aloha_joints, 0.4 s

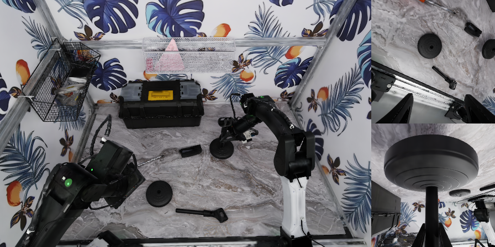R joints 10 129 116 -76 -44 92, 417 -115 129, -11 69 -72, -99 -14 2, 15. L joints -34 55 78 -87 -1 -73, 149 207 271, 37 -23 -90, 57 -71 41, 67. Camera -118 54 883, 64 -1 -77, -2 -100 0
[-0.587, 0.962, 1.359, -1.520, -0.011, -1.282, 0.72, 0.167, 2.259, 2.027, -1.328, -0.771, 1.600, 0.17]

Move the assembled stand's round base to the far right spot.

[-0.587, 0.962, 1.359, -1.520, -0.011, -1.282, 0.72, 0.127, 2.384, 2.132, -1.221, -0.794, 1.708, 0.00]
